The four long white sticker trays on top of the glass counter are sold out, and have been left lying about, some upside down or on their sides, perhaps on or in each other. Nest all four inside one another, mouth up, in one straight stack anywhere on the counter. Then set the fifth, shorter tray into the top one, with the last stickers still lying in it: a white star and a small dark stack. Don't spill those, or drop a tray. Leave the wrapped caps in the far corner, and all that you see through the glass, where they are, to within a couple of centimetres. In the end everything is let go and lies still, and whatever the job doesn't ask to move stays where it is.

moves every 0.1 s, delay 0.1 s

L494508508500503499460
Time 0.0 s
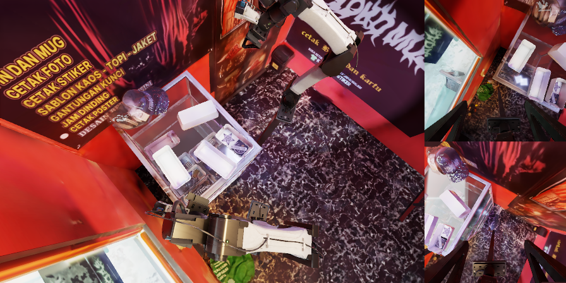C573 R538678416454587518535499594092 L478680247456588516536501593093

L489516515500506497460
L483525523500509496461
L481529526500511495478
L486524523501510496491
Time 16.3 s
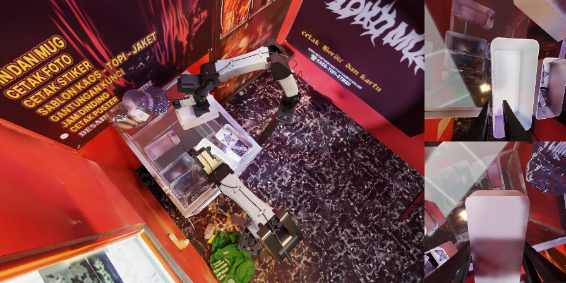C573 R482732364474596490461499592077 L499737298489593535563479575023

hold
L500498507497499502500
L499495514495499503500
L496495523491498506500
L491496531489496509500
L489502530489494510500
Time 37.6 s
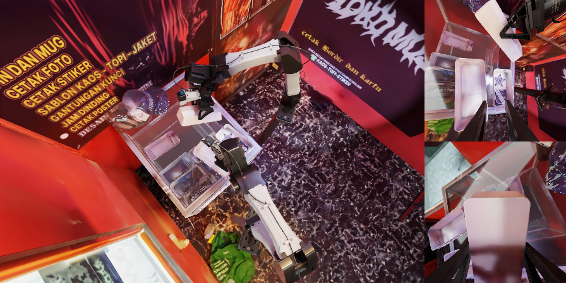C573 R486725355464580452463536586078 L512712311480574564564460566031

R521451477469503507490 L513472497525509490500
R522451477469503507490 L513472496525509490500
R524452478469502506490 L513472496525509490500
R526452478469501504490 L513471495525510489500
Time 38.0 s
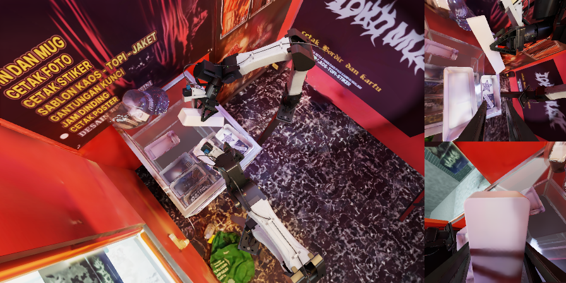C573 R489718348455560434461554575078 L512703311486554583564441549031

R527454479470500503490 L514472495525510488500
R528455480470500502490 L514472494525511488500
R530457481471499500490 L516474494523511487500
R531459480471498499490 L515475493522511487500
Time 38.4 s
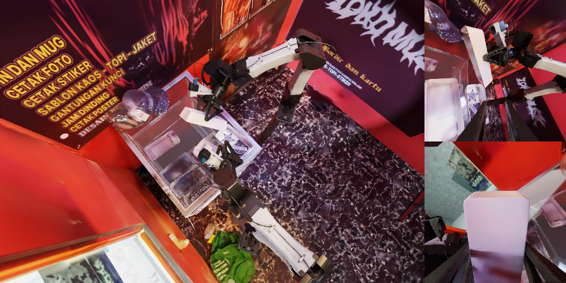C573 R493709343448535422457568559078 L512693310493529595564428527031

R530461482473497498490 L514482496518511486500
R529466485476497496490 L511491498513510486500
R525471489480497496490 L509498499507509486500
R521475491482498496490 L507503503502506488500
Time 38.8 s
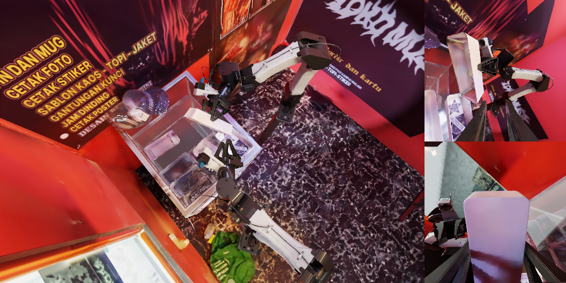C573 R498702337448513415453579541078 L514686311501507600560420505031

R519478492484498497490 L506503506500504492500
R517482493486498496490 L505502508500503495500
R513487495489499496490 L504501506500502497500
R511488496490499497490 L502500504
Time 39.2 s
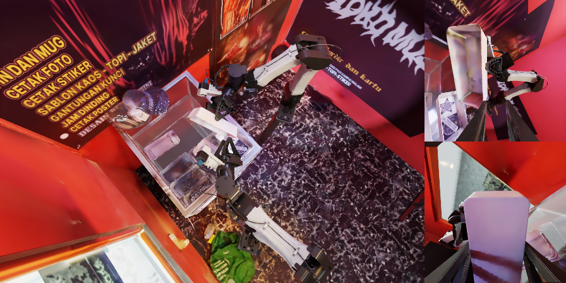C573 R502697334450501413453583528078 L515688313505506600555416503031

R510488497491499498490 L501498503
R510489497491500498490 L501498504
R509489498491501498490 L501498504
R507490499493501498490 L501497502
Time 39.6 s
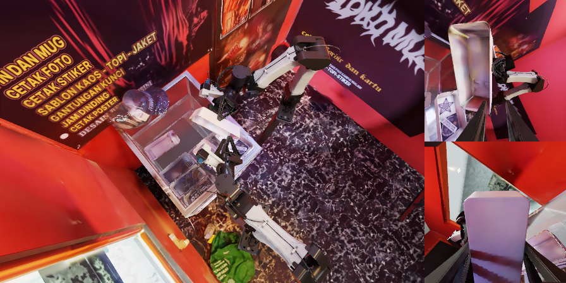C573 R504695333452494413452585521078 L515688314505507600554416503031

R504492501496502498490 L501496501
R504492502497502500490 L501496500
R504492502 L501496500
R504492502 L501495500
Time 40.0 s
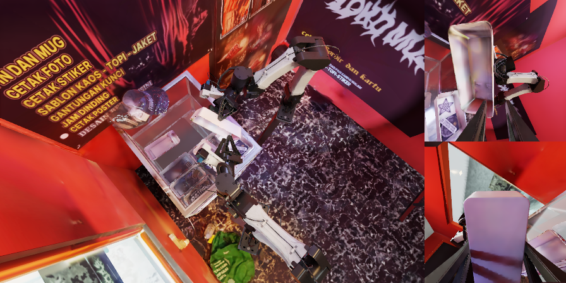C573 R504695332451493413454587518078 L515688315505507600554416503031

R504492502 L501496500
R504492501 L501496500
R504491501 L501496500
R503490501 L500496500
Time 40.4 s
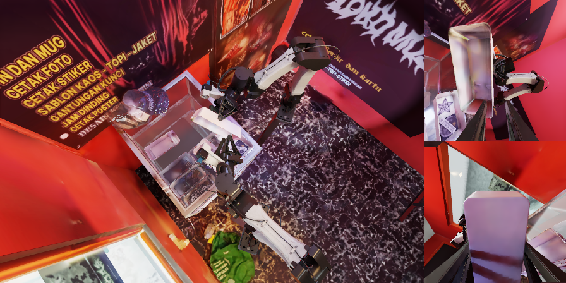C573 R505696332450492414455588518078 L515688315505507600553415503031

R503491501 L500496500
R502495501 L501496500
L501496500
L500496500
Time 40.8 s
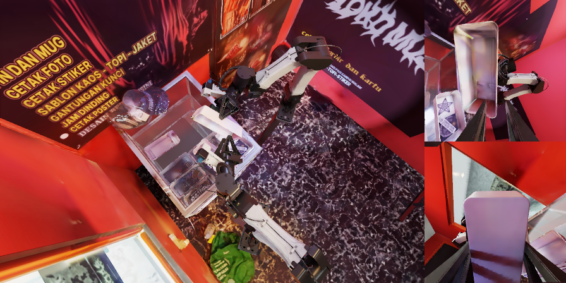C573 R505693333450490414454587517078 L515688315505507600553415503031

L500496500
L500497500
L501497500
hold
hold
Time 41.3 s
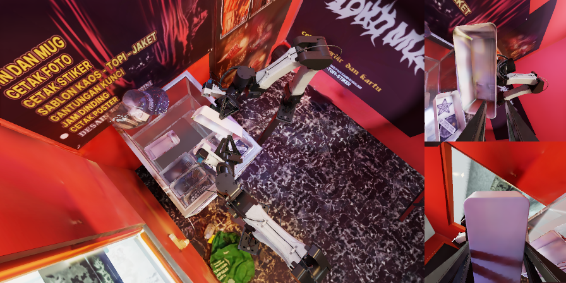C573 R505693333450490414454587517078 L515688315505507600553415503031

hold
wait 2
L501500505501501500500
L501501510501502500500
L501504518
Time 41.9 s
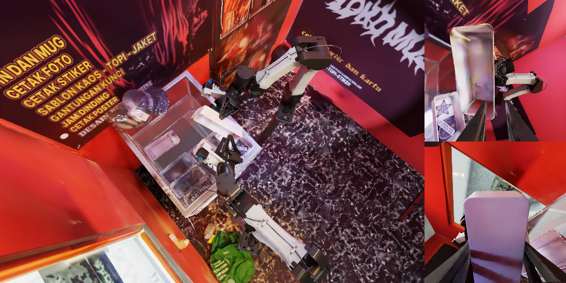C573 R505693333450490414454587517078 L515687315506505600554416501031

L500507525499501498500
L498506524
L495506520499497499500
L493505514499496499500
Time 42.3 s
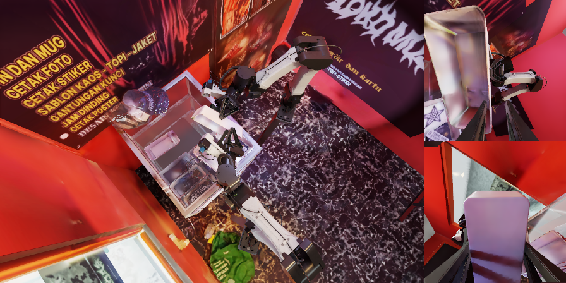C573 R505693333450490414454587517078 L518687323511504599554416497031

L493504511499496499500
L493504507499497499500
L494504505499497499500
L495505503499497499500
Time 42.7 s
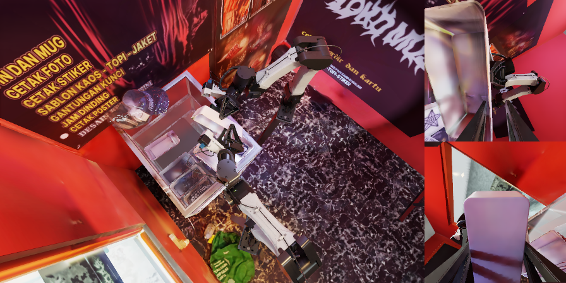C573 R505693333450490414454587517078 L518687325511504599555416498031

L495504503499497499500
L495504503499498499468
L495505502499498499468
R499502499 L497502501500499499490
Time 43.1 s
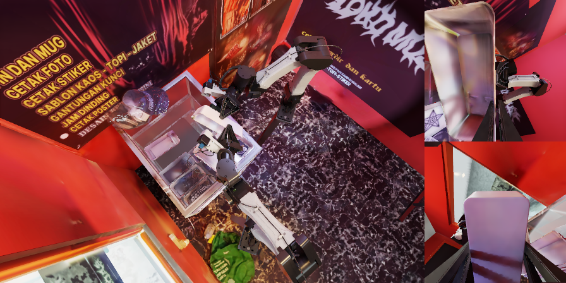C573 R506692333450490414453586517078 L517688326509505600554416500006

R499504499
R499504499
R499504499
R499503499
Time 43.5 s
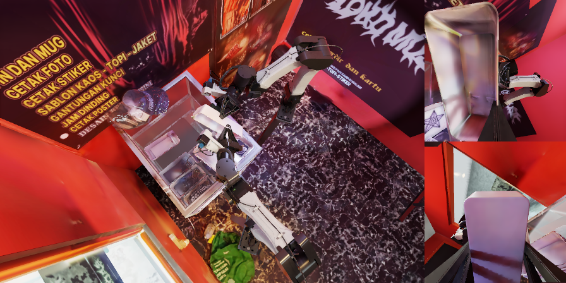C573 R506692333450489414453586517078 L516688326508505600554416500002

R499503499
R499503498
R499502498
R499502499501499499515
R499502499501499499515
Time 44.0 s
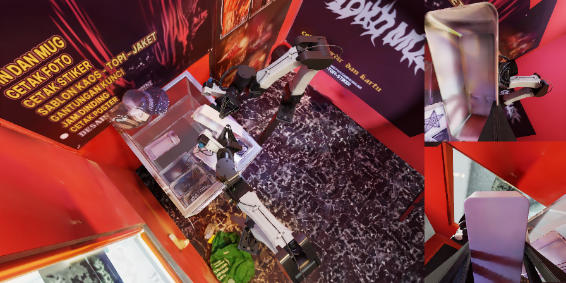C573 R505693333450490414453587517080 L516688326508505600554416500002

R500501499500499500511
L501503500
L501503500
L501503500
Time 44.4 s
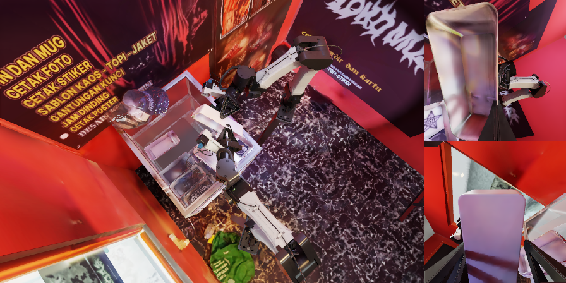C573 R505693333450491414454587518091 L516688326508504600552415499002

L501503500
L501503500
R502495502499500501500 L501502499
R505491504499500502500 L501502499
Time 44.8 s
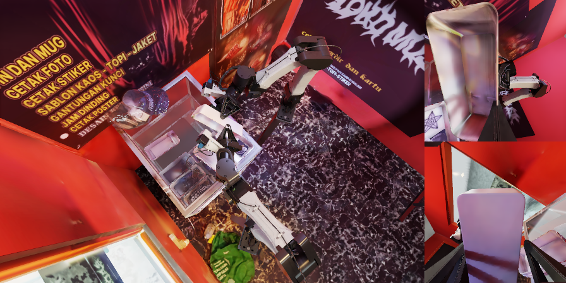C573 R505693333450491414454587517091 L516688326508504600553415499002

R507492510 L501502500
R510493515
R513495519 L500491498498498503499
R515496520 L500480498497497506499
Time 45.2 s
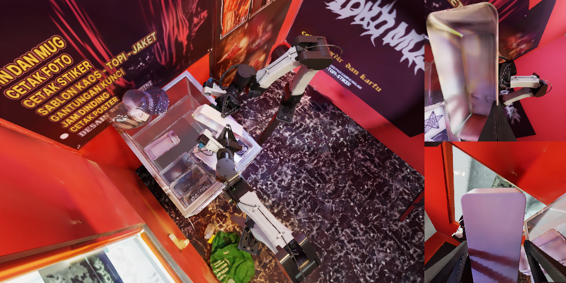C573 R507693334452490413453587516091 L516689326508506599553415501002

R514496519 L499477498495496510499
R514494518 L497479499494494513499
R513493518 L496491498489493513499
R513492518500500501500 L494498498486492513499
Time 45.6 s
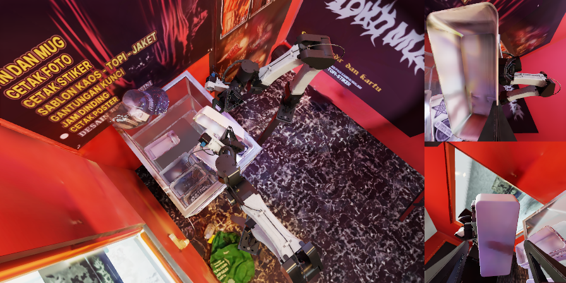C573 R509693340451490413453587516091 L518690324507520598555417513002

R512491517 L491500500484492514499
R512491516 L489502501483492514498
R512493516 L488504500482492514498
R512493516 L487508499480491514499
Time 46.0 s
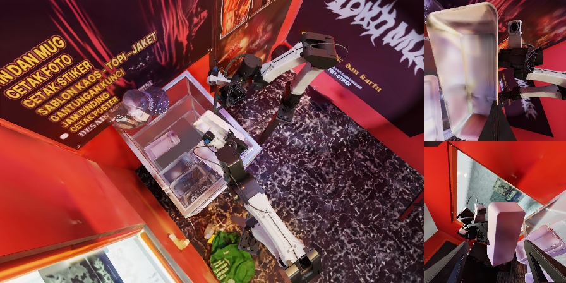C573 R511691345452489413452586516091 L518695322501543590560427534002

R512492516 L487507498480491514499
R512491515 L486506498480491515499
R511492515501501501500 L486506497480491514499
R511492514 L486508496480491514498
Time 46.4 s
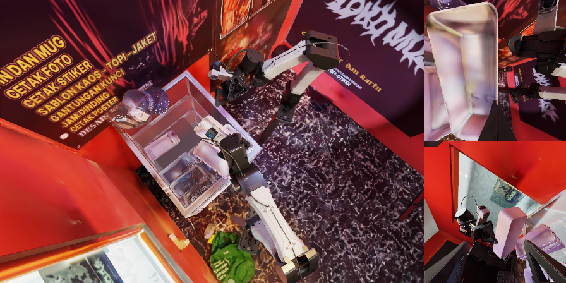C573 R512689349452489413452586516091 L518700319493565576564444553002

R509485514501501503500 L485509495480491514498
R506478515501500505500 L485509495479491513499
R506490514500500500500 L485511495479491513498
R506501513499501497500 L486512496480491513498
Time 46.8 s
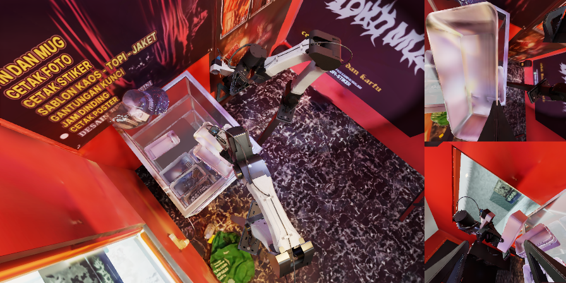C573 R514687353452490413451585517091 L518706316484581556565466568002

R507503511499501496500 L487515496481491513498
R507501511 L487518497481491512498
R506499508 L487519498483491511498
R505499505 L487519499485492510498
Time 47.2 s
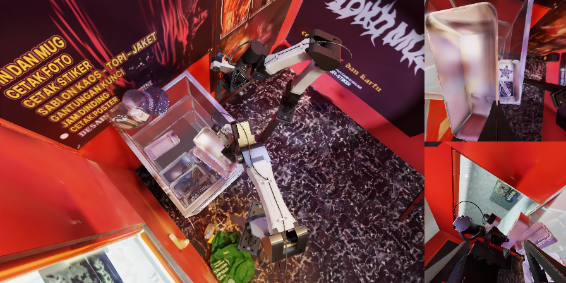C573 R515687357452491413453587517091 L517714313475591534565490575002

R505499503 L488510501491493508498
R504498503 L490507500495494506498
R504498503 L492506500497495505498
R504498503 L494508499496496504499
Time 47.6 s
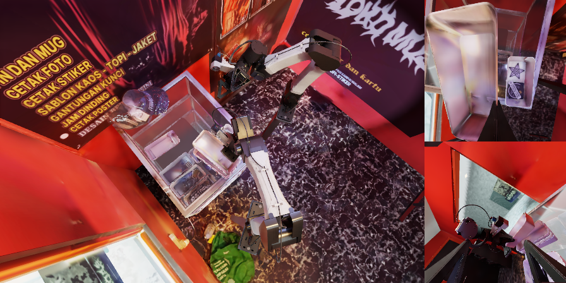C573 R515687357452491413454587516091 L516719312470593522563502577002

R504498503 L495511498495496503498
R502498502 L496512497495497502498
L497512496495497502498
L497513495495497502498
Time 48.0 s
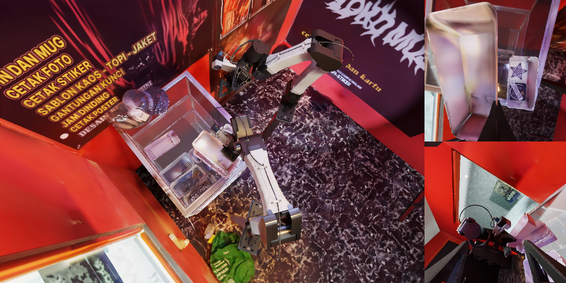C573 R516687357451491413454587517091 L516721312470593520563504578002

L497514495494497502498
L497515495494497502498
L497514495494497502498
L497511495495497503498
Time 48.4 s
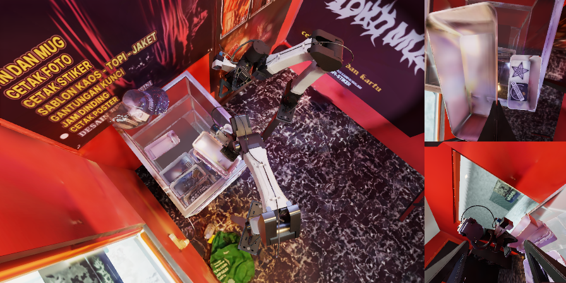C573 R516687357451491413454587517091 L516723312471594517563505577002

L497509495496497503498
L497508495496497503498
L497508495496497503498
L497508495497497503498
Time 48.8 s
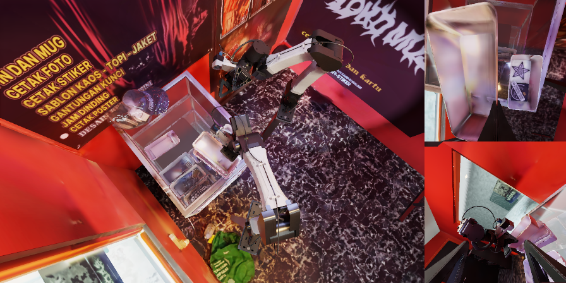C573 R516686357451490413454587517091 L516724312470594517563506577002

L497507495497497502499
L497503497498498501498
L498501499
hold
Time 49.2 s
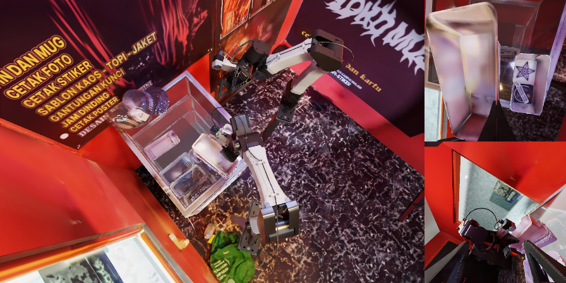C573 R516686357451490414454587517091 L515726311468594513561510579002

hold
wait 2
L501504499498500499498
L501510498496500499498
L501519499493501498498
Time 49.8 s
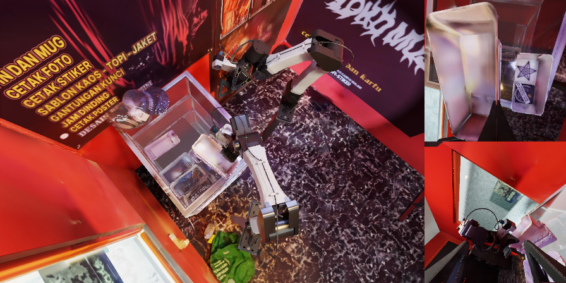C573 R516686357451490414454587517091 L515726310468594511561511579002

L501526499491501497498
L501525499491501498498
L501521500493501498498
L500514501496501499499
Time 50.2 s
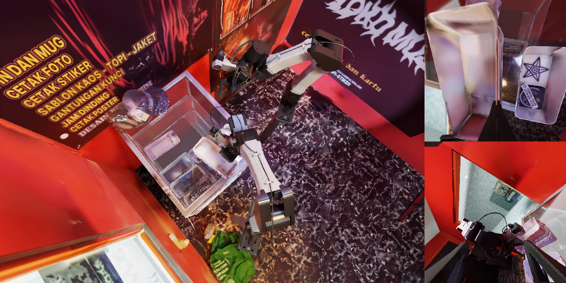C573 R516686357451490414454587517091 L515734310471596502561517577002

L500510501497501499498
L500506502
L500504502
L500502502501501500522
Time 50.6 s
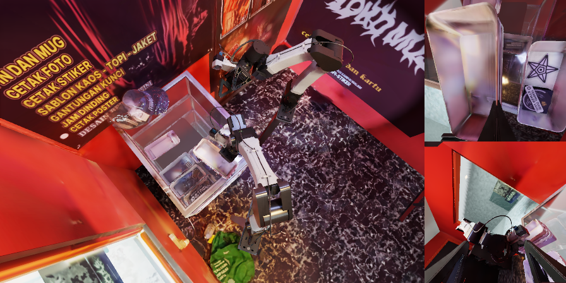C573 R516686357451490414454587517091 L515737309472596498561520576002

L500501503501501500522
L501501502501501499514
L501502502
L502502502
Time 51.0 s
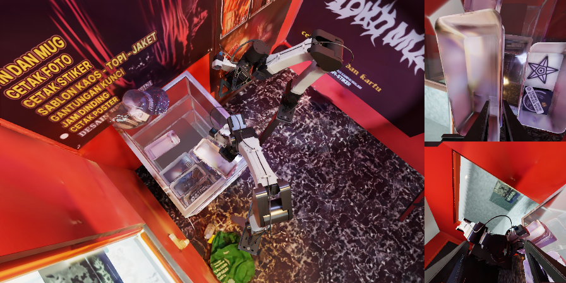C573 R516686357451490414454587517091 L515737310471596499561520577023

L502502501
L502502500
L501502500
L501495500501500500500
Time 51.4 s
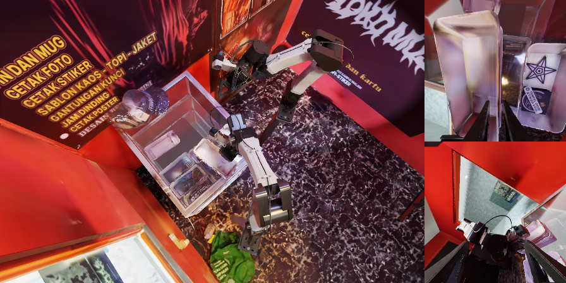C573 R516686357451490414454587517091 L515737310471596499562519576023

L500489500503500501500
L500483500505500501500
L500477499507500502500
L500471499509500502500
L500470498509500503500
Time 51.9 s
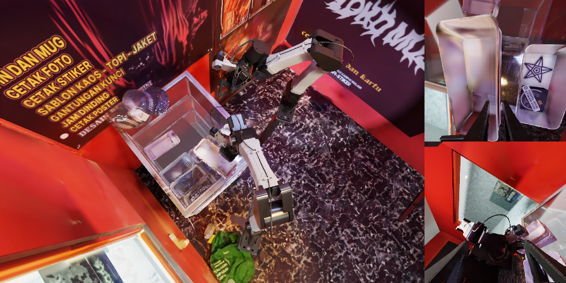C573 R516686357451490414454587517091 L515735310471596502562517577023

L506471510508500502500
L511472522507501501500
L512472530508501502500
L516479538509500501500
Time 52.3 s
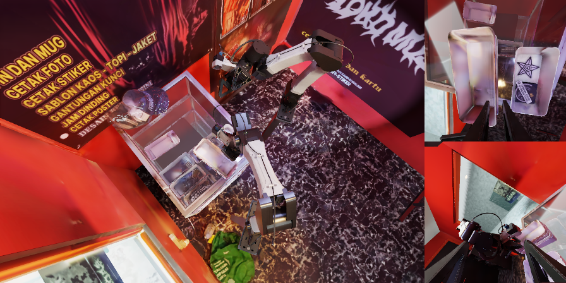C573 R516686357451490414454587517091 L517729313470595508564513576023

L521489537506499500500
L520494533504498500500
L520497533504498500509
L521497535505498500509
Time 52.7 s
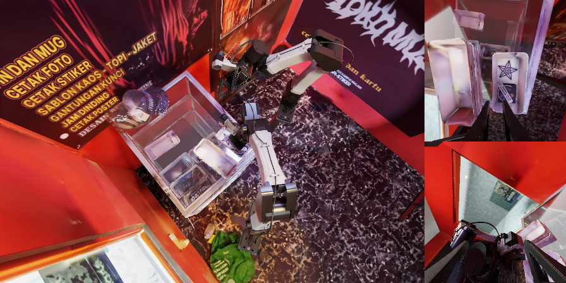C573 R516686357451490414454587517091 L524728323471595512566511574025

L520497533505498500500
L519500532504498500500
L516501529503498500500
L514501526503498500500
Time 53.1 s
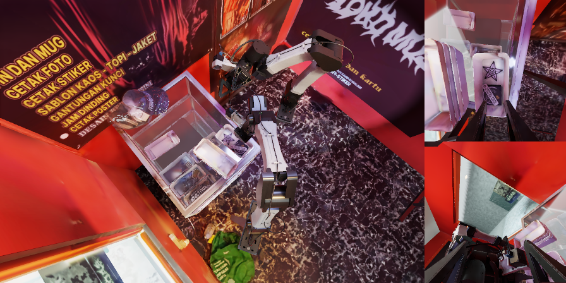C573 R516686357451490414454587517091 L531732332472595513567510574031

L509502515501498500500
L504502507500498501500
L501502503500498501500
L501501502500498501500
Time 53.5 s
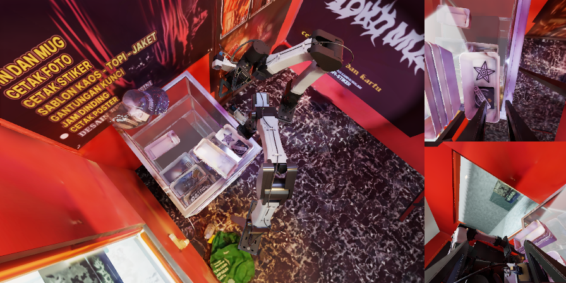C573 R516686357451490414454587517091 L534736336472596511567511573031

L501502500
L500504499499498501500
L500506498498498501500
L500508498497498501500
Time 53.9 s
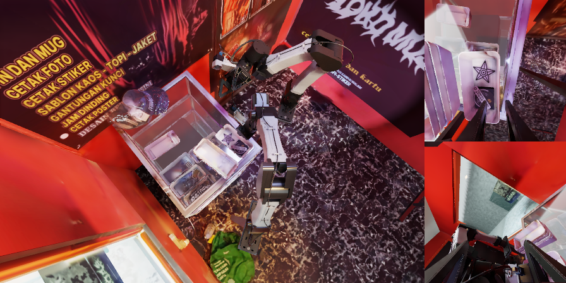C573 R516686357451490414454587517091 L534737335472596510567512573031

L500508499498498501500
L500504499
hold
hold
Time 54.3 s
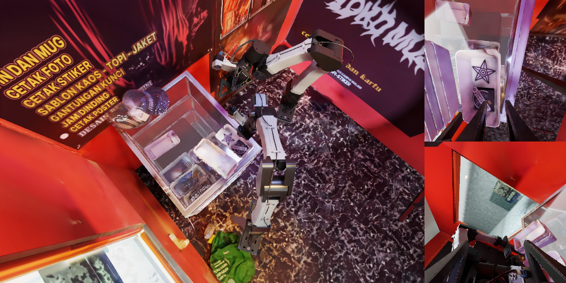C573 R516686357451490414454587517091 L534739335472596507567513573031

hold
L501504499499498501500
L501509499498498501500
L501517499496499500500
L500522499495499500500
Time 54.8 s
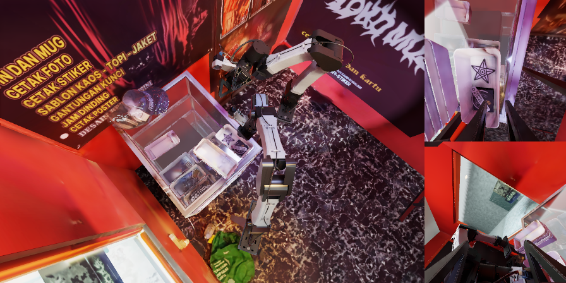C573 R516686357451490414454587517091 L534741335472596506566514574031

L499521500495499500500
L499517500496499500500
L500511501
L499506503
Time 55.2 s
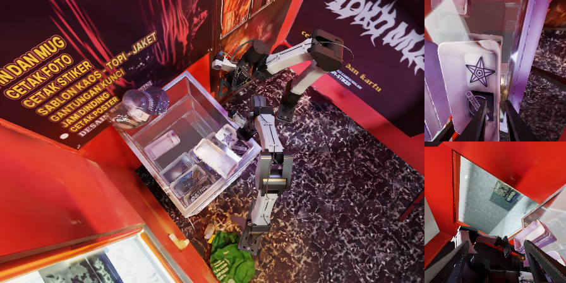C573 R516686357451490414454587517091 L534748334472596500566519573031

L499503502
L499503501
L500502500
L499502500
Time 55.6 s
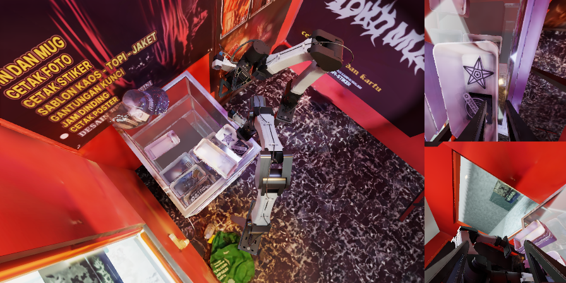C573 R516686357451490414454587517091 L534748335472596500566518573031

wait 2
L499501500499500500468
L500501500499500500468
L500500500500500500491
hold
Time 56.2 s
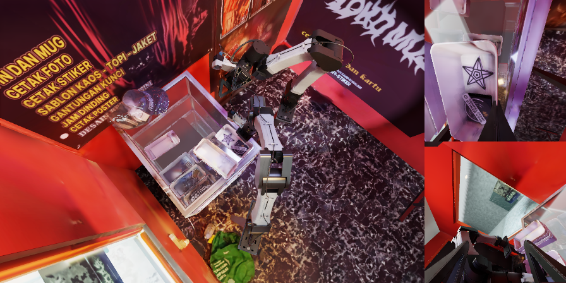C573 R516686357451490414454587517092 L534749335472596500565519573002

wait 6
L500493501502500500499
L500486502503500500499
L500480502505500500499
L500474502506500500499
L508451508506498500499
L516430515506497501499
L515413516511497501499
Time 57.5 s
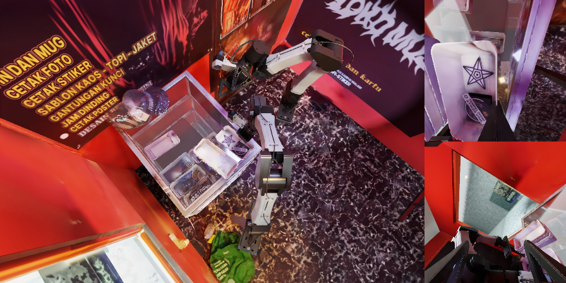C573 R516686357451490414454587517092 L535744333473596496565522573002

L510413508514497501499
L494436485508497502499
L484447479509497502498
L478456473507498502499
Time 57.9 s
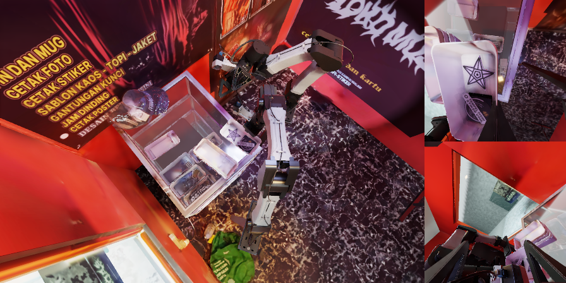C573 R516686357451490414454587517092 L539725332473596499563518576002

L478468472504498503499
L472477472504500504498
L467482473506502505498
L460481471508502505498
